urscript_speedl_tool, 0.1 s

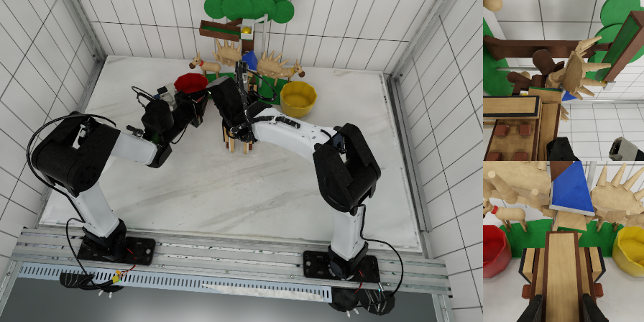R 4 663 581, 9 50 86, 100 -1 -9, 31. L -99 653 581, 58 0 81, -1 -100 1, 0. Camera 847, 1 88 48, 100 -1 0

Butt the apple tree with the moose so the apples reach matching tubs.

speedl(in_tool([-0.014, -0.001, -0.019, 0.00, -0.05, -0.02]), a=5) # right
rq_move(255) # right
speedl(in_tool([0.000, 0.000, 0.000, 0.00, 0.00, 0.00]), a=5) # left
rq_move(255) # left
